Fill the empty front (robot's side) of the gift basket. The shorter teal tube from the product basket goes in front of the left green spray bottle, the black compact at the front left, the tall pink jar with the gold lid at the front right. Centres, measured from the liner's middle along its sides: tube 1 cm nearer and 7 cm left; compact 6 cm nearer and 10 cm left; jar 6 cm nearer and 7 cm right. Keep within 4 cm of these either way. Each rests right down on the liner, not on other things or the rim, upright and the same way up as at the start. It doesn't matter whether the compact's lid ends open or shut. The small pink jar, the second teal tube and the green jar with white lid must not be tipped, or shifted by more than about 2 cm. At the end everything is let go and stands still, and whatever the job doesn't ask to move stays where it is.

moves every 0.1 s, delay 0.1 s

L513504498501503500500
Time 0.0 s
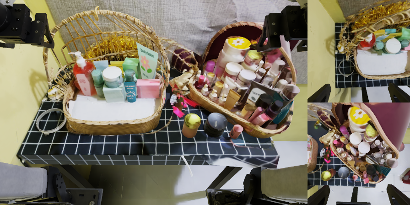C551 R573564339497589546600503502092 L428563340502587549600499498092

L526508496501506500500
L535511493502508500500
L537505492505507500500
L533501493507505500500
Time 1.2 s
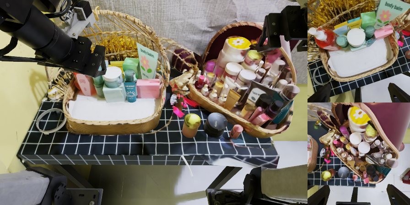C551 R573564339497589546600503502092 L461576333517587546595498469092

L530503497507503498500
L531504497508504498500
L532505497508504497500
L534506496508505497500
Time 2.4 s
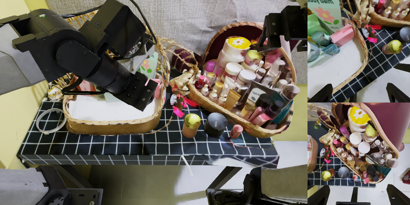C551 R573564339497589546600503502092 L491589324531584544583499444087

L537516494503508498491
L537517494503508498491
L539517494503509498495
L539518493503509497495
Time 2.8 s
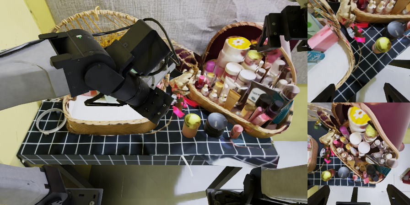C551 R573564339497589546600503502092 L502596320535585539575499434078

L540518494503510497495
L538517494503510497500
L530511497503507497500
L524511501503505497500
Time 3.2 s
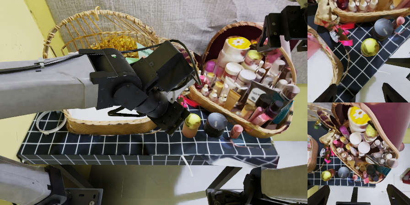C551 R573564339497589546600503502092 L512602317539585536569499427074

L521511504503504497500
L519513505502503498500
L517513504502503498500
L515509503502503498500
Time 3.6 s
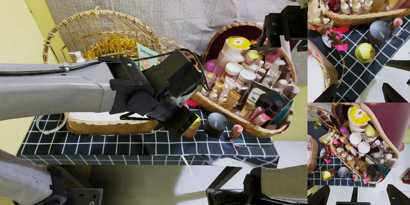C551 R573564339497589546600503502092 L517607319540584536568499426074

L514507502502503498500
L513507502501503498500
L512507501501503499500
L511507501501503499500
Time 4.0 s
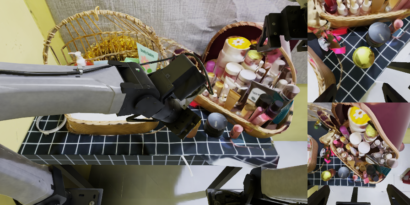C551 R573564339497589546600503502092 L519609320541584536567499426074

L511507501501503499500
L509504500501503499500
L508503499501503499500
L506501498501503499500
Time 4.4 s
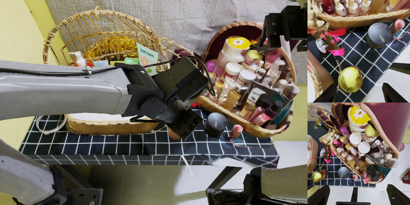C551 R573564339497589546600503502092 L520610320541584536567499426074

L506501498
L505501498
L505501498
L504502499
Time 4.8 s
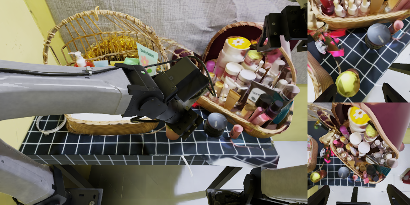C551 R573564339497589546600503502092 L521610320542583536566500425074

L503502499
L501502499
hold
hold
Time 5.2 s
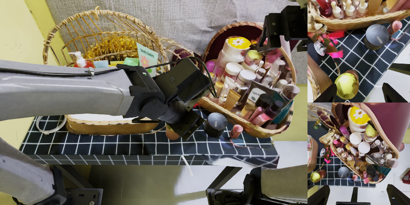C551 R573564339497589546600503502092 L522610320542583537565500424074

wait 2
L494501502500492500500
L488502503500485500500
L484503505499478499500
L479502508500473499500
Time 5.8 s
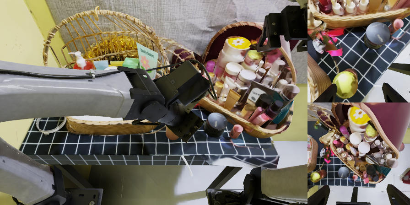C551 R573564339497589546600503502092 L521612319540583538570499428074

L479503511501472500500
L478505511501474501500
L482512511501480501500
L484520510501486503500
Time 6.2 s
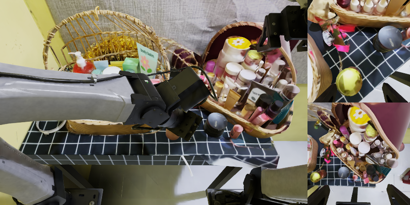C551 R573564339497589546600503502092 L518613321534583545583497444074

L489525510501490503500
L495522512502493501500
L498515513503494499500
L500510512504494498500
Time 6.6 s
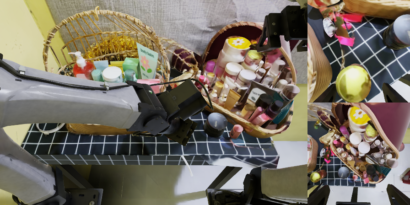C551 R573564339497589546600503502092 L516622321529585544584499446074

L499504512504494499500
L498500511503494499500
L496498510503494500500
L496498509503495500500
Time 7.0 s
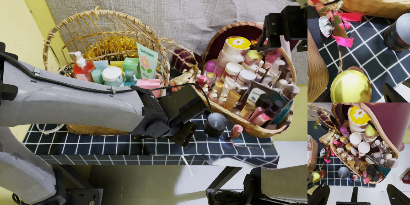C551 R573564339497589546600503502092 L517624321530584545584499446074

L496498509503495500500
L495498509502495500500
L495499508502495500464
L496499506501496500464
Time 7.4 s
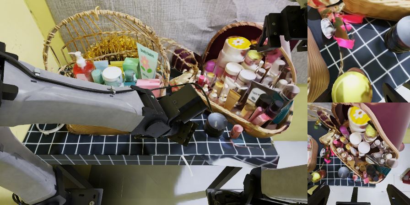C551 R573564339497589546600503502092 L517623323529583547586499449056

L497500503500498500482
L498500502500499500487
L498500501500499501487
L499500501500500501487
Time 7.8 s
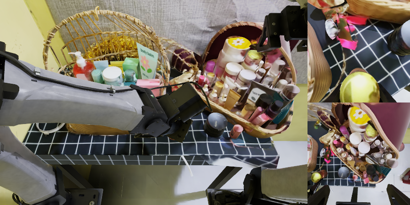C551 R573564339497589546600503502092 L516623324529583548587499450051

L499494500
L499489500
L497478501
L496467502
L493454503
L492443503502501498490
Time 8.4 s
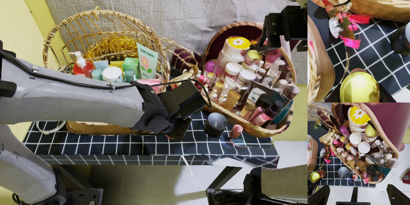C551 R573564339497589546600503502092 L515621324525585547588501452051

L487436502502502497490
L482434501502503497490
L486451499501503499490
L491468495500504499490
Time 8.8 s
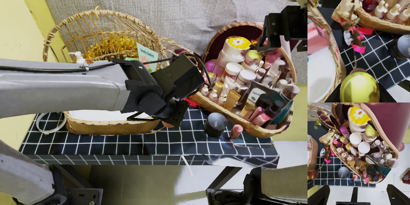C551 R573564339497589546600503502092 L510606327526583550589500455051

L497482492499505500490
L499486492499505499490
L502484494500505498490
L503483495500505497490
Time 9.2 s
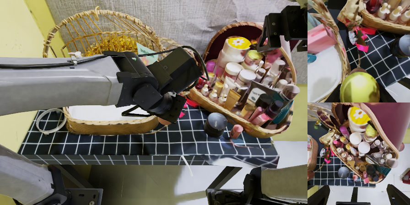C551 R573564339497589546600503502092 L509605327523584549589502454051

L504483495500504496490
L505485496501503496490
L504491498500502497490
L503498498
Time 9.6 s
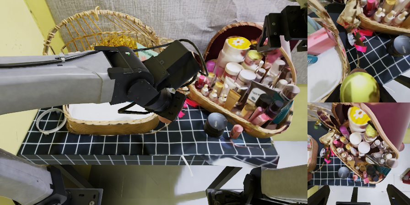C551 R573564339497589546600503502092 L509601326528583549587500451051

L502502498
L501502499
hold
hold
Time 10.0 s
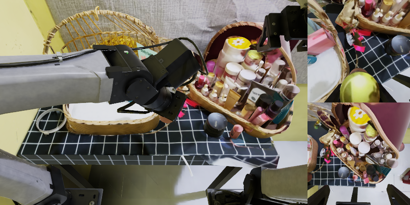C551 R573564339497589546600503502092 L509601325528583548587499451051

hold
L488501506500502500490
L475501512500504501490
L464502517501503500490
L458504518
L463507516501503500490
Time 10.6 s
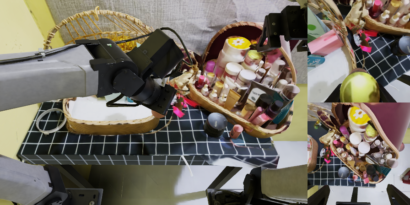C551 R573564339497589546600503502092 L499600331528583548587500451051

L468508516501504500490
L472511517502504499490
L474512518503504497490
L478522518503503497490
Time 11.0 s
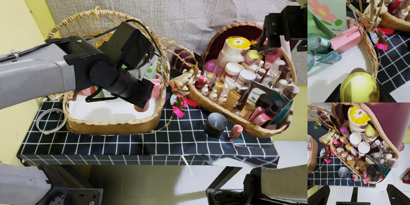C551 R573564339497589546600503502092 L486602337526583549588501452051

L483530517504503496490
L493524512503503497490
L499523507503502497490
L504522506503502496490
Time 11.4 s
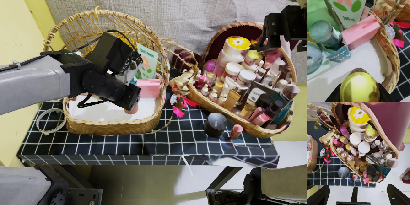C551 R573564339497589546600503502092 L481609339526583549587501452051

L502527504502501497490
L501527502
L501522503500500499490
L502520503
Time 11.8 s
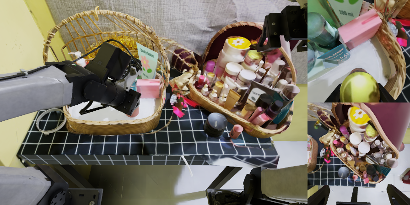C551 R573564339497589546600503502092 L481614339527583549587500451051

L501518502
L500516501
L500514500499500499514
L500513500499500499513
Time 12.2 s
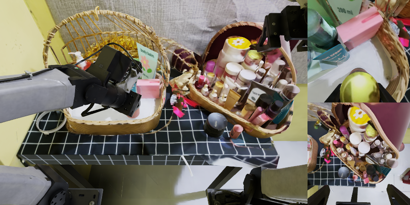C551 R573564339497589546600503502092 L481615340528582550587500451058

L499514499498500500510
L497516496496500501500
L494511491495500502500
L492506487494500503500
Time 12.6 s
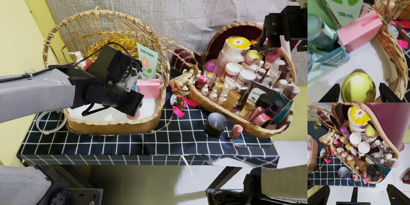C551 R573564339497589546600503502092 L482615340528581551587500451064

L489493483494500502500
L488479480496500501500
L489461481499500499500
L489454480500500499500
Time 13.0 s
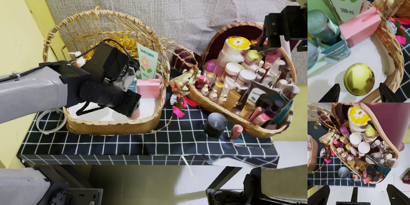C551 R573564339497589546600503502092 L479605336529581552587500451064

L491473482497500501500
L492494485495500502500
L493512488493500504500
L494515491493500503500
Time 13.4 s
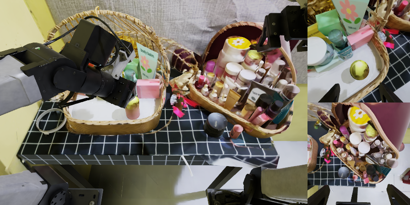C551 R573564339497589546600503502092 L478598334529580552587500451064

L496512493495500502500
L498511495495500502500
L499510495496500501500
L499509496497500501500
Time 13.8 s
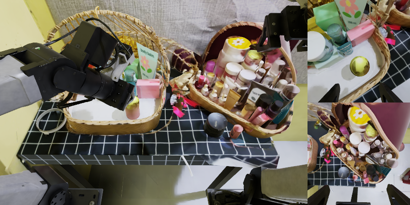C551 R573564339497589546600503502092 L477599333528581551587500451064

L500508498
L500507498
L499507498
L499505499
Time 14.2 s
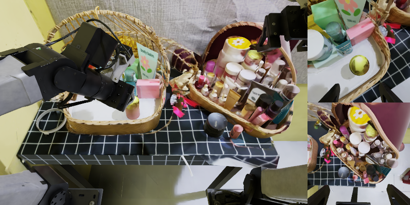C551 R573564339497589546600503502092 L477600333528582550587500451064

L499503499
hold
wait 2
R508509496503502500492 L507500499
R516517491505504499492 L513499498500501500500
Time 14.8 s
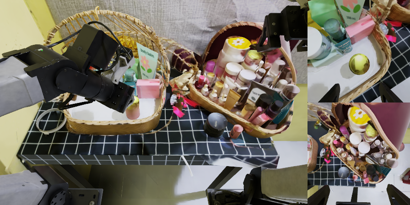C551 R573565339497589546600503501089 L477601332528583549587500451064

R523522488509505499486 L518498498501502500500
R524515490514504497490 L520495500502502499500
R523512494517503497486 L521491502503501498500
R522512497517502497491 L523488504505501498500
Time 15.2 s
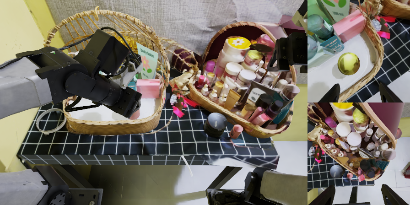C551 R582577331502588548600503491071 L483604329530585543584498446064

R521512499516501497488 L525484506506500498500
R521511500516501496492 L527480509508500497500
R520509500516500495488 L528478511509499496500
R519508500515500495492 L529479512509499496500
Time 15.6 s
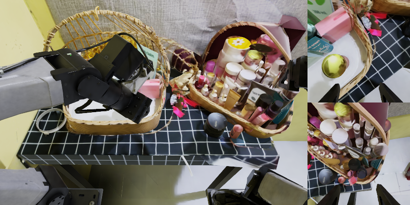C551 R589585327507583555598503483055 L490605326531586540582497442064

R519507500515500495489 L531480512509500496500
R519508500515499495492 L533480512509500495500
R518507500514499495490 L534480511510500495500
R516505501514499495493 L536481510510500495500
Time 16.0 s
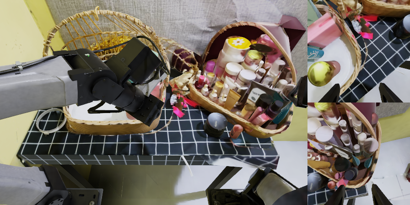C551 R596593323511578561597504477041 L498605324533586539579498439064

R513503504513498494491 L538482509509500495500
R511502504513498494494 L539483509509501494500
R509501506511497494500 L540485509508501494507
R508501506510497495500 L541486508508502494507
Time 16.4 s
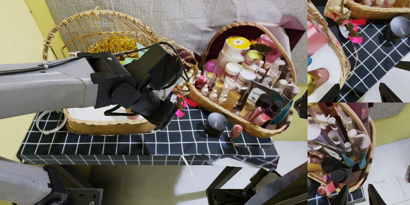C551 R600598322514574566596505474033 L507606322535586538576498434067

R506500507508497495500 L543487508508502494507
R505500507507497495500 L543487507508502494500
R503499508506497496500 L543488507508502494505
R503499507505497496500 L543489506508502494500
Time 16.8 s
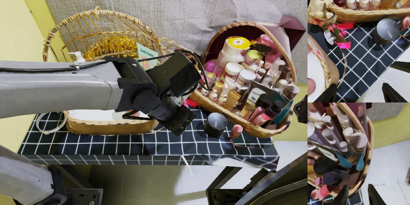C551 R601601322515572568597504475033 L519609320537586535571499429075

R502499507505497497500 L543490506508502494505
R502501507505497497500 L544490506508502493500
R501501507504497497500 L544490506507502493505
R501501507504497498500 L545491507507502493500
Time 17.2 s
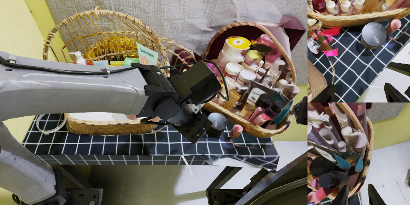C551 R602603323515571569597503475033 L527612317539586534567499426081

R501498507504497498500 L535488508507501493500
R501500506504498498500 L532490510507500493500
R500501506504498498500 L529491512507499494500
R500501506503498499500 L531492513507500494500
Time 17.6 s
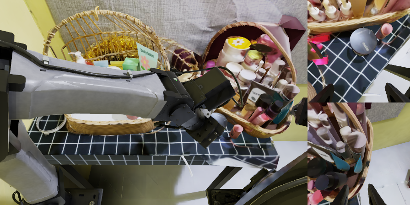C551 R602604323516571569597503475033 L534615317541585533565498424082

R500498506503498499500 L527490512506499494500
R501497506503498498500 L523489513507499494500
R500498506503498499500 L522488514507499494500
R500499506503498499500 L521490515507499494500
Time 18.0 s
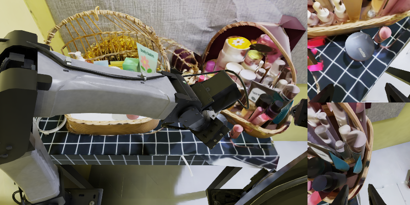C551 R603605323516570569597502475033 L537617318541585533564498423082

R499500505503498499500 L521491515506499494500
R499500505503498499500 L520491515506498494500
R499499505503498499500 L520490516506498494500
R499498506503498499500 L520490516506499494500
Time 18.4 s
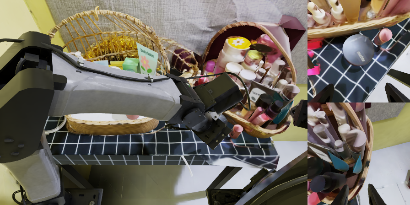C551 R603606323516570569597502475033 L539619319541585533564498423082

R499497506503498499500 L518487515506499495500
R499497505503498499500 L517486513506499495500
R498497505502498500500 L515485512506499495500
R498498505502498500500 L513486511506499495500
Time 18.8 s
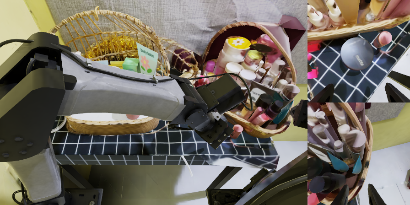C551 R603605324517570570597502475033 L541620319542585533564498423082

R498498505502498500500 L513486511506499495500
R499498504 L513486511506499495500
R499499502 L511488511506499496500
L507491508504499497500
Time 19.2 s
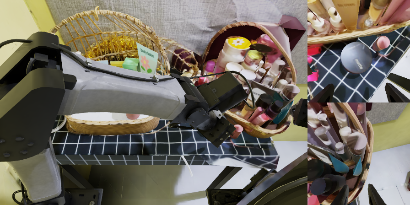C551 R603605325516569571597501476033 L543617321544582535565498424082

L503496505503500499500
L501499502
hold
hold
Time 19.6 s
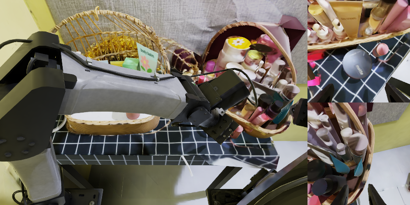C551 R602605325516568571597502477033 L544617322545581538565499424082

hold
hold
R503505507501500499500 L505506505
R507509514502499498500 L510511511500500499500
R507512516 L512518515
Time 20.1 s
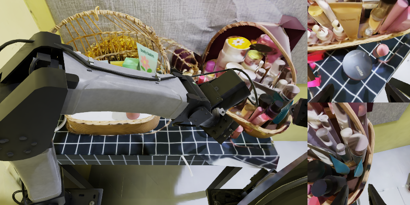C551 R602606326515567572597502478032 L546618323545581538564500423082

R509510515 L510520517
R509508514501502497500 L509517515
R510506514501502496500 L510514512
R510507513500503496500 L510511509
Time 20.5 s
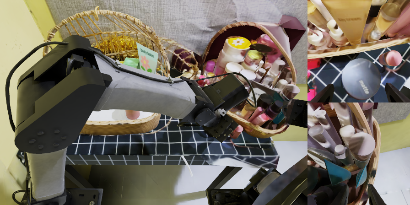C551 R602611331512568573598504480032 L548625328544581539565501424082

R510510512500503496500 L509511507
R509510509499503496500 L507510505
R508509507499502497500 L506509504498501499500
R508505504499503497500 L504505502
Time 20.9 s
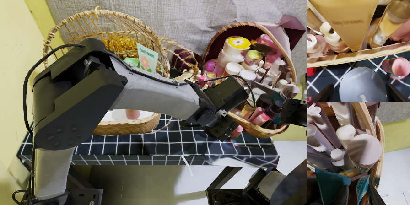C551 R603616334511568572598505480032 L550628330544581539565501424082

R507502502499502497500 L503503501
R506500500499502497500
R505500500499502497500 L500502499
R505501499499502497468 L500502499497500499469
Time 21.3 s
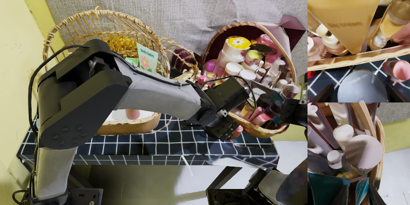C551 R603616335512568573598504480024 L551628330544580539565501424075

R505501499499502497468 L500502499497500499469
R504501498498502498486 L500502499497500500484
R503501499499501499487 L499502499498500500487
R502500499499501499487 L499502499498500500487
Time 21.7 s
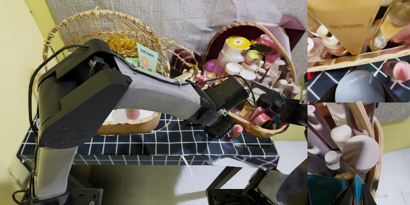C551 R604616335513568572598503479014 L551628330545581539565500424065

L499502499499500500487
R500497498498501500490 L494500497498500501490
R498493496497501502490 L490498495498500502490
R497484495497501502490 L485487493498500503490
